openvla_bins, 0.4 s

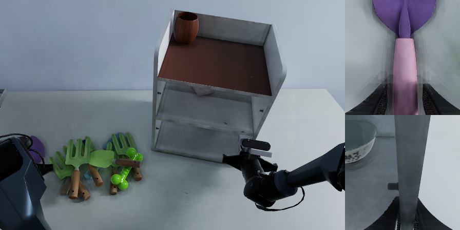R 243 123 839, 12 -32 94, 98 17 -7, 11. L -424 194 756, -17 44 88, 94 -19 27, 39. Camera 728, 8 -70 -71

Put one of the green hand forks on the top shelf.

128 128 128 128 128 128 0 130 102 103 137 107 142 99
